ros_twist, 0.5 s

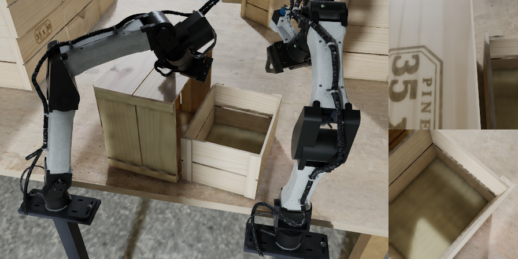R 282 -238 361, 52 35 -78, 55 -83 0, 60. L 310 6 311, 73 -2 -68, -16 -98 -15, 94. Camera -586 -181 855, 75 14 -64, 19 -98 0

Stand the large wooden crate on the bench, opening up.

right_twist: {linear: {x: 0.000, y: 0.000, z: 0.000}, angular: {x: 0.00, y: 0.00, z: 0.00}}
right_gripper: {position: 0.060}
left_twist: {linear: {x: 0.012, y: 0.078, z: -0.003}, angular: {x: 0.28, y: -0.01, z: 0.08}}
left_gripper: {position: 0.094}
